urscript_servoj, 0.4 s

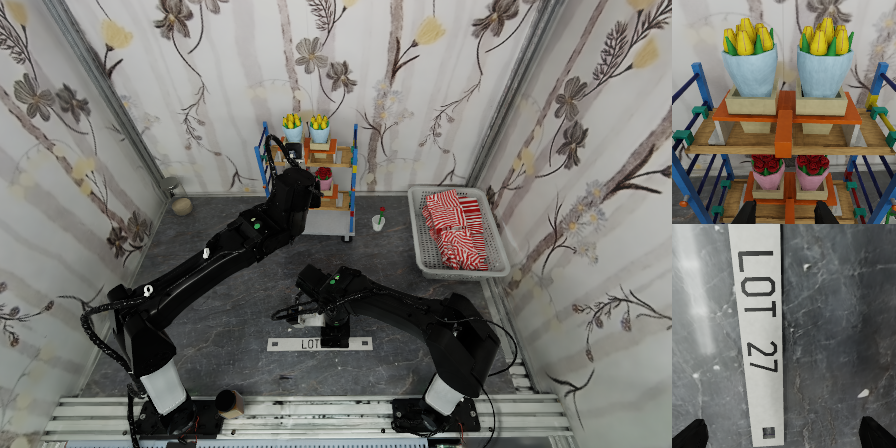R joints 52 94 69 -60 1 -37, 186 -63 87, 5 5 -100, 100 -1 5, 79. L joints -45 104 105 -19 -42 -13, 442 12 387, 98 -4 -20, -4 -100 0, 33. Camera -123 -67 891, 63 0 -77, -1 -100 0
servoj([0.9092, 1.6399, 1.1958, -1.0451, 0.0106, -0.6496]) # right
rq_move(44) # right
servoj([-0.7922, 1.8145, 1.8402, -0.3278, -0.7415, -0.2210]) # left
rq_move(168) # left

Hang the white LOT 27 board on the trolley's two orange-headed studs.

servoj([0.9116, 1.6467, 1.1774, -1.0925, 0.0033, -0.6598]) # right
rq_move(42) # right
servoj([-0.7918, 1.8110, 1.8434, -0.3243, -0.7412, -0.2211]) # left
rq_move(167) # left
